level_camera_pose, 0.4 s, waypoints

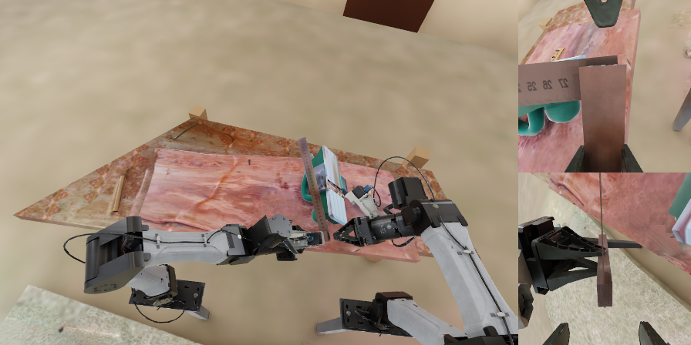R 234 674 237, -74 67 6, 66 69 30, 54. L 148 735 249, 80 54 26, 10 31 -94, 26. Camera 872, 2 84 54, 100 -2 0
R558668309426567506566569530054 L537684312580554526510531406026

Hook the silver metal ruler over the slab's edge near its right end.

R548677311426567504564570532054 L537684312580554526510531406000
